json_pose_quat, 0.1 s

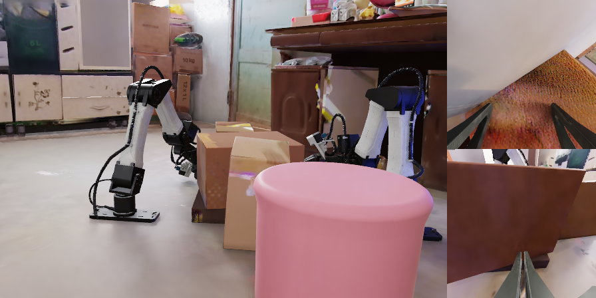R 225 -123 126, 2 99 -11, 100 -2 0, 5. L 431 191 46, 49 -62 -61, 82 9 57, 90. Camera -1049 4 439, 98 10 -20, 10 -99 2
{"right": {"position": [0.225, -0.123, 0.126], "rotation": [0.467, -0.532, -0.523, -0.474], "gripper": 0.005}, "left": {"position": [0.431, 0.191, 0.046], "rotation": [0.439, 0.674, 0.593, -0.020], "gripper": 0.090}}

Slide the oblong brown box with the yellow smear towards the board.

{"right": {"position": [0.253, -0.123, 0.128], "rotation": [0.504, -0.544, -0.501, -0.446], "gripper": 0.046}, "left": {"position": [0.432, 0.202, 0.063], "rotation": [0.462, 0.710, 0.531, 0.027]}}
